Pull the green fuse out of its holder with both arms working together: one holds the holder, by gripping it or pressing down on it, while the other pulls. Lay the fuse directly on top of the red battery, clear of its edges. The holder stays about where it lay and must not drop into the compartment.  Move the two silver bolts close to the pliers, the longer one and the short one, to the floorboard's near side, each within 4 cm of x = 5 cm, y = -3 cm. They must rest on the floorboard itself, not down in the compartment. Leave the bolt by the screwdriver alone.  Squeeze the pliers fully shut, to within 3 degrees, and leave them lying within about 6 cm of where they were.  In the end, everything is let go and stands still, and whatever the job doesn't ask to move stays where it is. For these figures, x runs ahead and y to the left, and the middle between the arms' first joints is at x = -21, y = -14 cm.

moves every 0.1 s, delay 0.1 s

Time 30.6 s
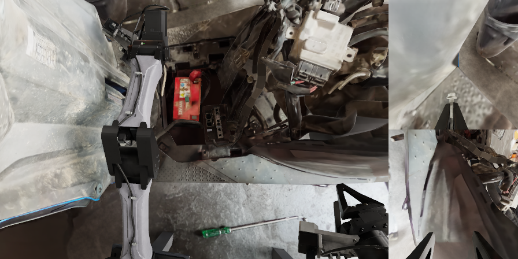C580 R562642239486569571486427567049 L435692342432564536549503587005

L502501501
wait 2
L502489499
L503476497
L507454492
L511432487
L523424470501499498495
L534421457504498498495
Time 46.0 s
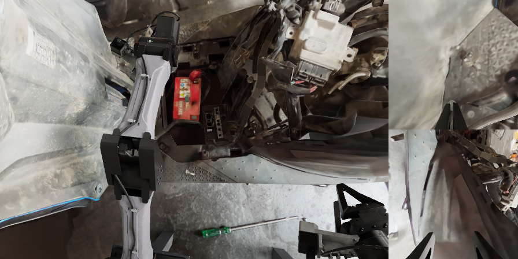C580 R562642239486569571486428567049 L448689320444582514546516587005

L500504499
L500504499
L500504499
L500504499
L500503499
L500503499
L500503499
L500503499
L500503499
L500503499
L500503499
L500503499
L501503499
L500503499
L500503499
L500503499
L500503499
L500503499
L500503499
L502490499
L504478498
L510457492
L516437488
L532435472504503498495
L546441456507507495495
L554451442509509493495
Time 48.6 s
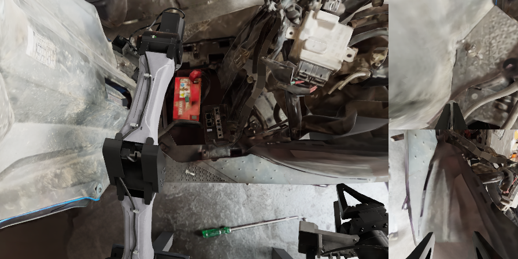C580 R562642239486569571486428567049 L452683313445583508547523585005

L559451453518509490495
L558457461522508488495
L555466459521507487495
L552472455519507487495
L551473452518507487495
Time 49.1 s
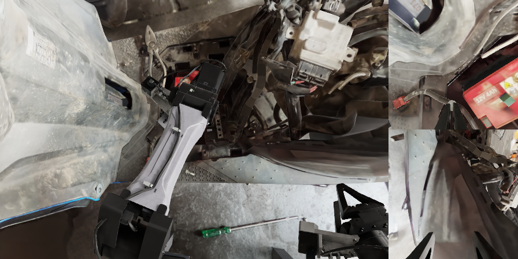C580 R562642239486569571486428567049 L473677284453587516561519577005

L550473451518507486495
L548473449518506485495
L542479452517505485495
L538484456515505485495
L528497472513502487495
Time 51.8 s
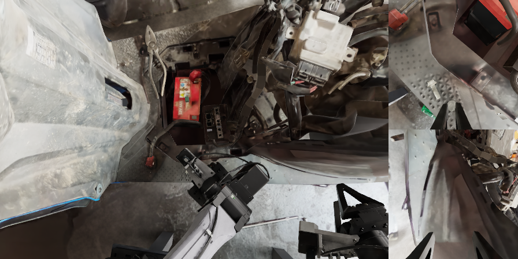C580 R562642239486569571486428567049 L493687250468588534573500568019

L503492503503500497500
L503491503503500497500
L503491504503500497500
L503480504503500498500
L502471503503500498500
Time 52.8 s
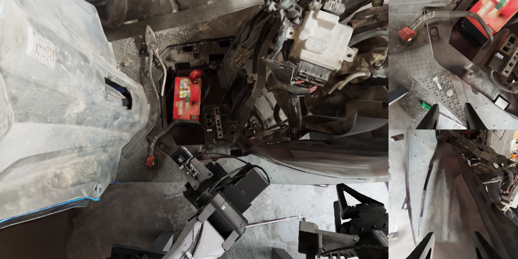C580 R562642239486569571486428567049 L493674251474588539575493566033

L464477493496538508508
L465480494495541508512
L468480496496543507508
L474482497497542506510
L479484496497541506506
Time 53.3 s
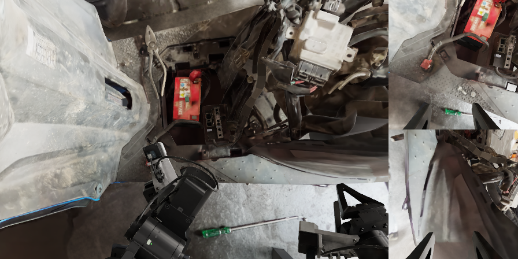C580 R562642239486569571486428567049 L476660250489588547595495532053

L489490497497535505505
L496494498497529504500
L504496500498521502500
L506496502500514500500
L506494504501509499500
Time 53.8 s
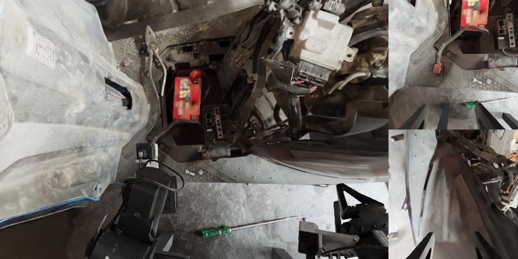C580 R562642239486569571486428567049 L469658248498590545600501502058

L504494505502505499500
L503493506503503499500
L503493506503503498500
L503493506503502498500
L503493506503501499500
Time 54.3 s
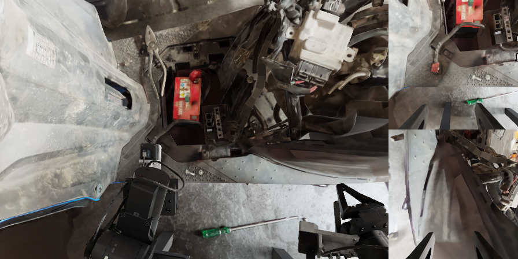C580 R562642239486569571486428567049 L470658247500590543600501497058

L503493506504501499500
L503493506503500499500
L502495505
L502496504
L502499503
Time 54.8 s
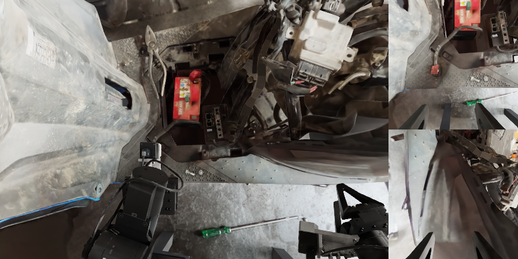C580 R562642239486569571486428567049 L470656248501589545600501496058

hold
hold
hold
hold
hold
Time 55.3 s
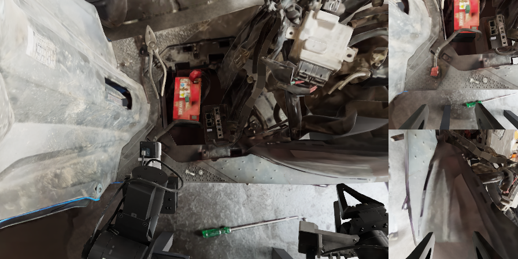C580 R562642239486569571486428567049 L470656249501589546600500496058

hold
hold
hold
hold
hold
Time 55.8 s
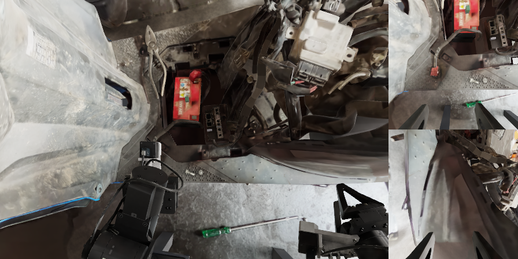C580 R562642239486569571486428567049 L470656249501589546600500496058

hold
hold
hold
hold
hold
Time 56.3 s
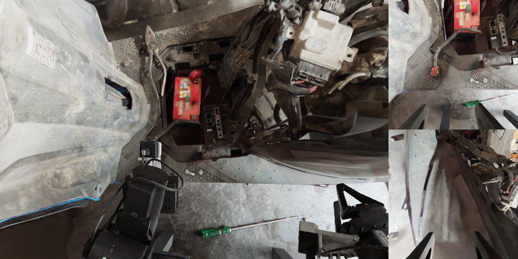C580 R562642239486569571486428567049 L470656249501589546600500496058

done
